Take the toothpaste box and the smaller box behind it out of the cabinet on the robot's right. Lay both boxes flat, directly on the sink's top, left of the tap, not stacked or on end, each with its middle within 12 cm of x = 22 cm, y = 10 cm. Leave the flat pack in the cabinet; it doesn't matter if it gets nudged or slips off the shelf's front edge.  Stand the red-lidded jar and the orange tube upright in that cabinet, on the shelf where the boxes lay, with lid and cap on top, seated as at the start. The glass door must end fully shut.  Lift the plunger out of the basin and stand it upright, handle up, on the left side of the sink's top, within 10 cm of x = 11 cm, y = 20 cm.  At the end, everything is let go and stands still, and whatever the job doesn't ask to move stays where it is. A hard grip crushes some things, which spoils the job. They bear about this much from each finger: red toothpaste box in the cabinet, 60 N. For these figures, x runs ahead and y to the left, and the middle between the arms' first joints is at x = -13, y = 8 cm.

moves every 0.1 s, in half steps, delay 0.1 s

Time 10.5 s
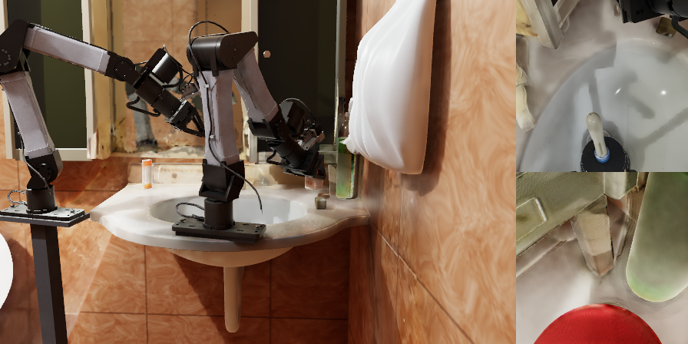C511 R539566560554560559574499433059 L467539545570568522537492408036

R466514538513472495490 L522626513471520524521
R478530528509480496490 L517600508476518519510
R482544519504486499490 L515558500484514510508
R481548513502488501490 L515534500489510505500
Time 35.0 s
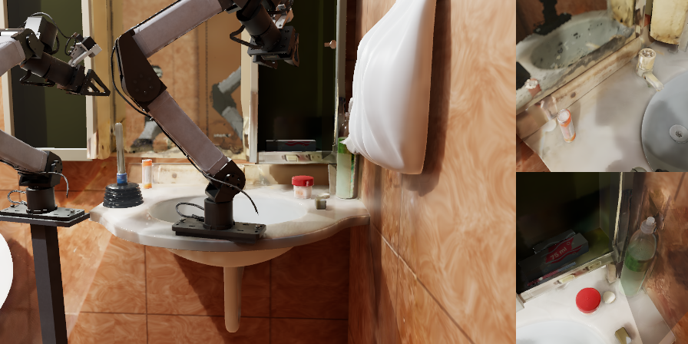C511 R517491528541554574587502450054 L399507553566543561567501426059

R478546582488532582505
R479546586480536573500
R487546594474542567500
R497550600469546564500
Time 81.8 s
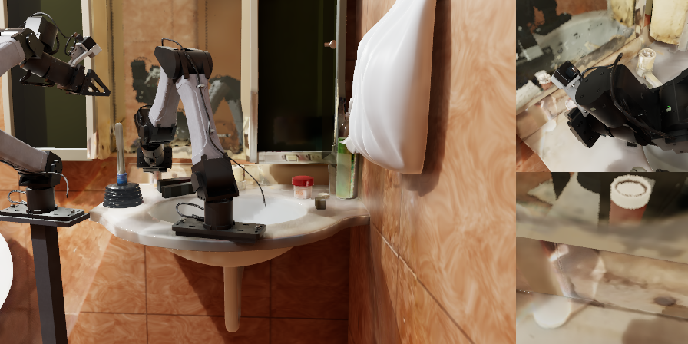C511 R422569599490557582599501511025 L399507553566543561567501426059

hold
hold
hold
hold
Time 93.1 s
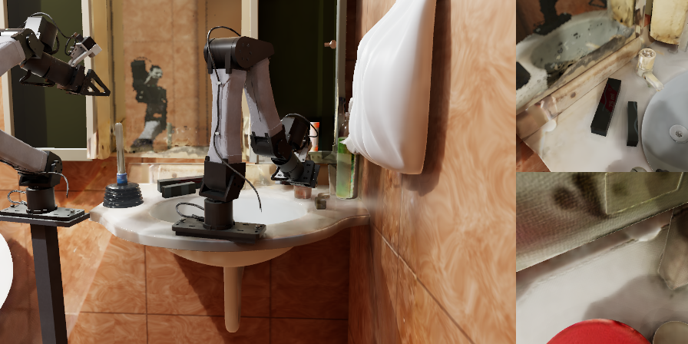C511 R534572566539553575589500454060 L399507553566543561567501426059

R499508496499502502490
R499508494499502502490
R497508495497500503490
R497508495
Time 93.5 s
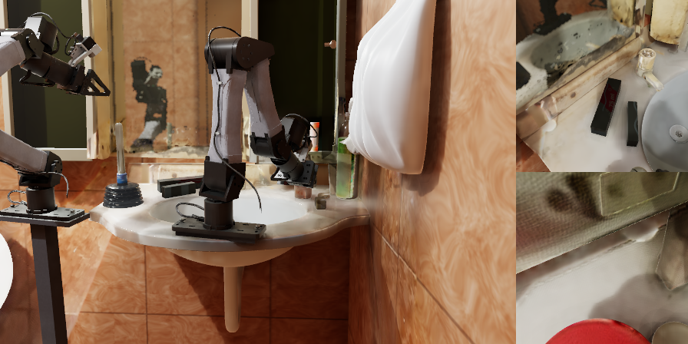C511 R535572566539553575588501453060 L399507553566543561567501426059

R497508495
R497508495
R497508495
R497508495
R497508495
R497508495
R497508495
R497508495
R497508497
R495508497
R495508497
R495508497
R489504488493498506490
R483502482490496509490
R467476469486488510490
R455452460484482510490
R446420466487474507490
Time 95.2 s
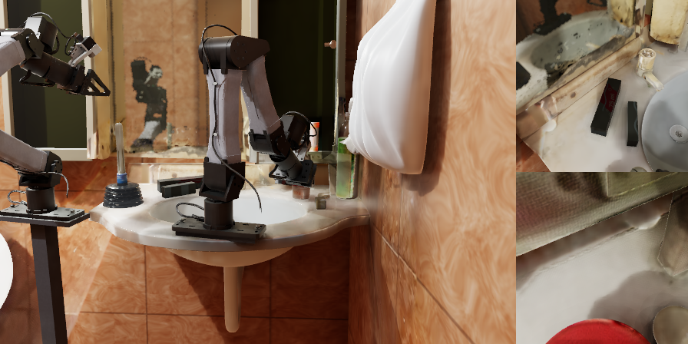C511 R531572561535561571589501455060 L399507553566543561567501426059

R447388487497468503490
R453358510504462499490
R456340522507460496490
R459332542509458494490
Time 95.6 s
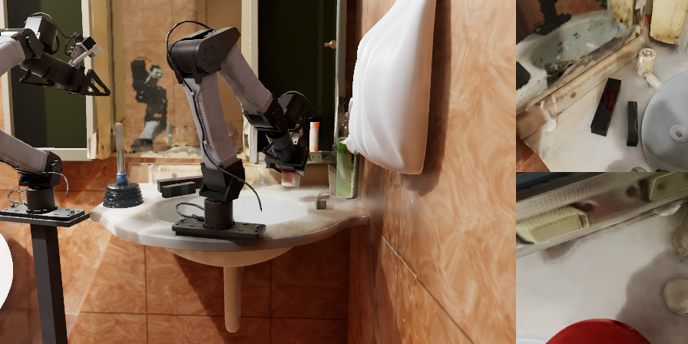C511 R524557558524566571594502467060 L399507553566543561567501426059

R462330559509456494490
R472358590513462493490
R479390613514468492490
R490444620513478495490
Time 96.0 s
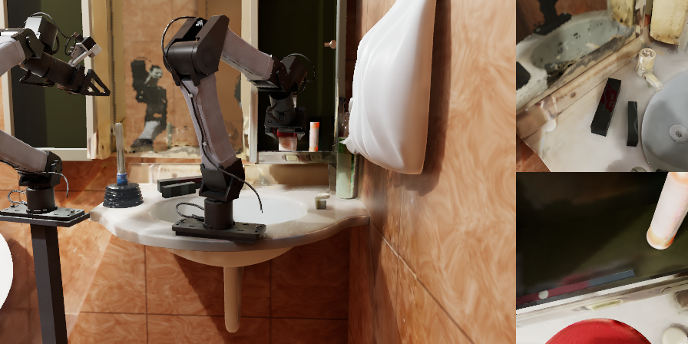C511 R522537567515565574598500480060 L399507553566543561567501426059

R503466623515486494490
R514470618520494491490
R523460620526498487490
R525468597528500487490
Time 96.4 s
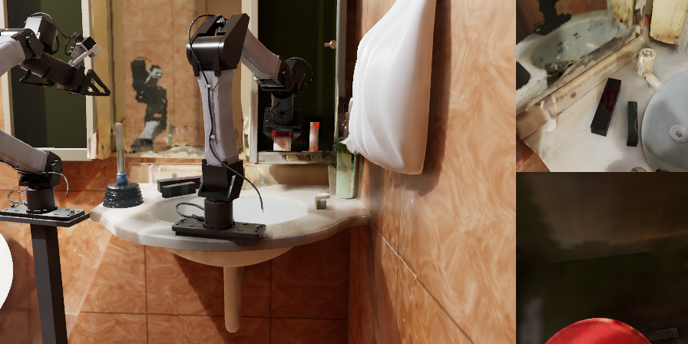C511 R519541583505569572600502490060 L399507553566543561567501426059

R521486573526502487490
R519490549522502490490
R513500536519502493490
R511502526515502494490
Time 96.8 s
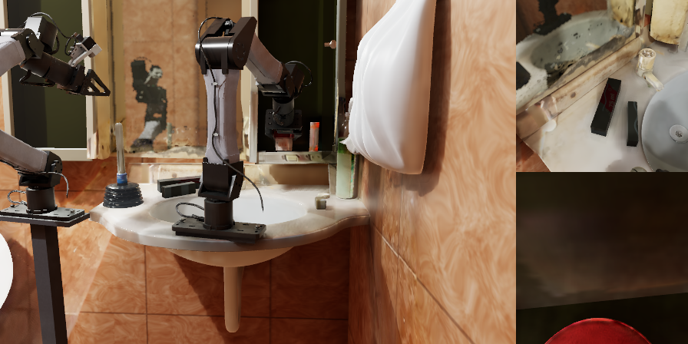C511 R521542589507565576600500491060 L399507553566543561567501426059

R507506521512502497490
R507508519508502498490
R504510517506502499490
R503510514506502499490
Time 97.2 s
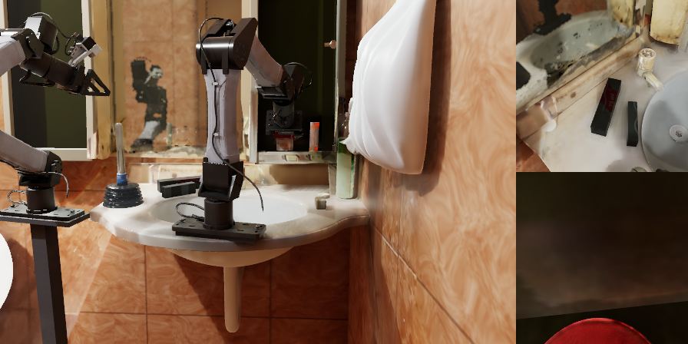C511 R522542591508563578600500490060 L399507553566543561567501426059

R503508514
R503508512
R503510512
R503508512
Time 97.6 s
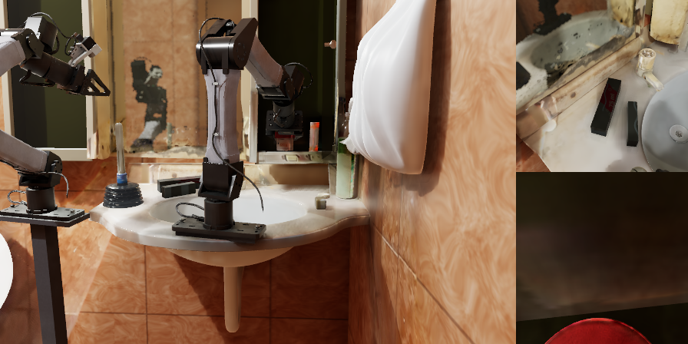C511 R522542591508562578599500490060 L399507553566543561567501426059

R502508510
R500508506
R499508502
R498510500
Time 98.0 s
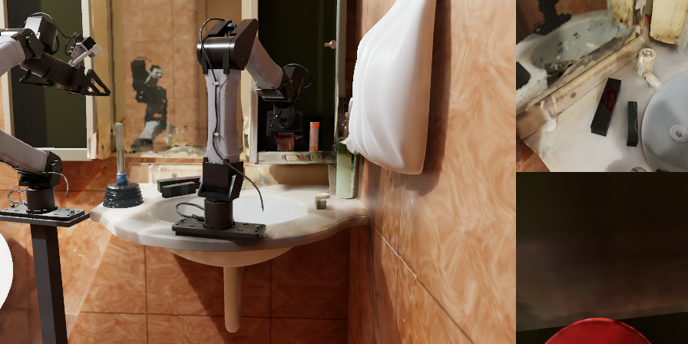C511 R522542592509560580599499490060 L399507553566543561567501426059

R500510498
R499508496
R499508496
R499508496
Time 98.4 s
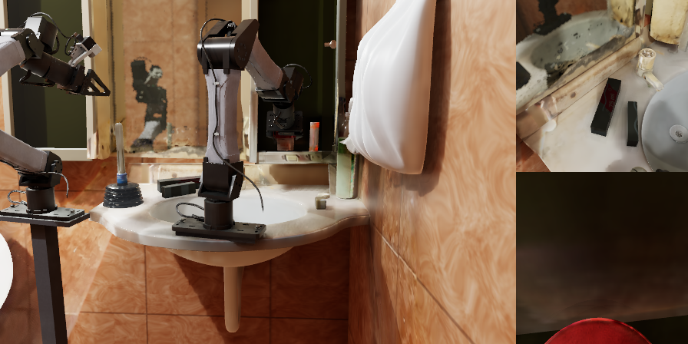C511 R522542593509559580599499490060 L399507553566543561567501426059

R499508496
R499508496
R499508496
R499508496
R499508496496500501516
R497510495496500501516
R495504481496498501511
R496464476507496496500
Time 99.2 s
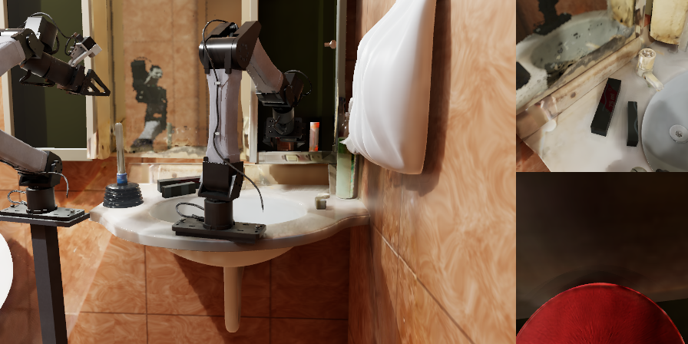C511 R521549591508565575599500489075 L399507553566543561567501426059

R493434448513496495500
R486426415511494495500
R484400390514494492500
R483378385519492487500
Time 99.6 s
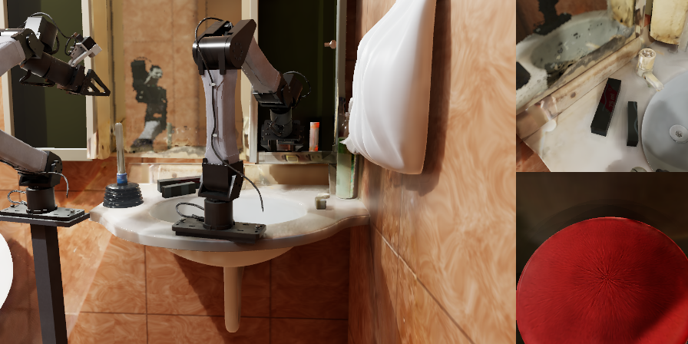C511 R520549578509569572599500487075 L399507553566543561567501426059

R471346388532486479496
R461328390541480473500
R456326385545478466494
R454334384543476460500
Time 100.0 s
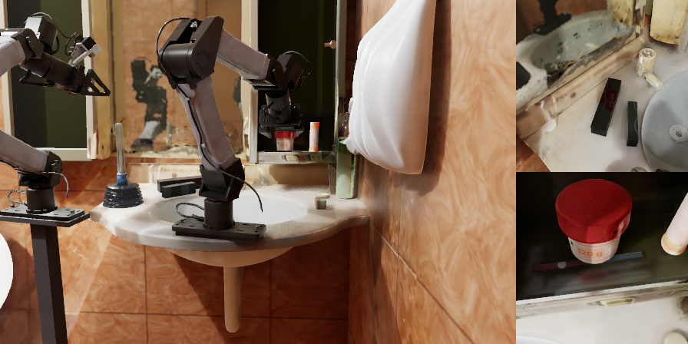C511 R519534561515562577599493487071 L399507553566543561567501426059

R463342379539480442495
R471344379533484429500
R483342387524490409494
R490336397514492393500
